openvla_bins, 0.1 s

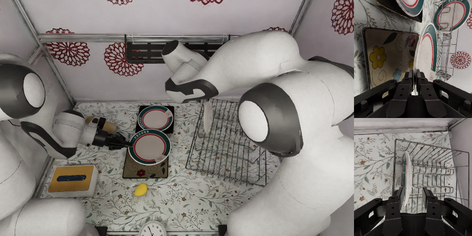R 118 -89 936, 43 45 78, 89 -9 -44, 32. L -223 126 943, 88 30 38, 48 -57 -66, 5. Camera 903, 0 -64 -77

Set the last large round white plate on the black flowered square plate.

128 129 131 129 135 126 96 127 132 128 127 126 130 0
